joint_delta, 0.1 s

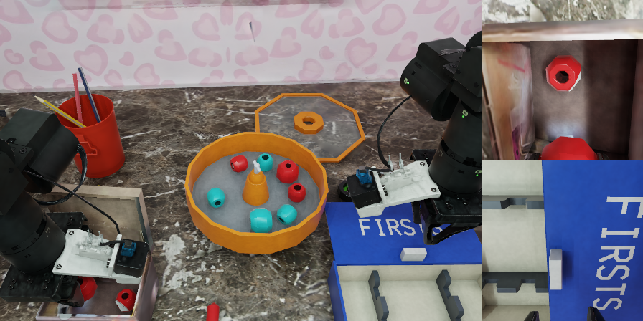R joints 16 87 68 -71 0 -72, 249 -238 117, 0 0 -100, 100 -6 0, 33. L joints -20 78 48 -53 7 78, 219 206 70, 9 -15 -98, -99 12 -11, 35. Camera -56 19 543, 71 -4 -70, -6 -100 0

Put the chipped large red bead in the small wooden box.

R500500500500500500499 L493502486527510495489
